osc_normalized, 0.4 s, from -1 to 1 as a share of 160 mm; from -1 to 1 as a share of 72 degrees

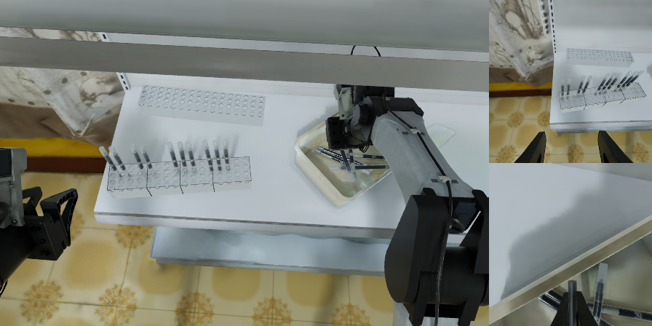R 543 -208 44, 39 8 -92, 18 -98 0, 9. L 285 263 257, 84 -5 -54, -3 -100 5, 52. Camera 120 -18 711, 46 3 -89, 6 -100 0

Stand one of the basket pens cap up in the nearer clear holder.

[-0.081, 0.142, 0.322, 0.094, 0.045, -0.131, 0.96, 0.303, -0.243, 0.019, -0.173, 0.009, 0.022, -0.09]
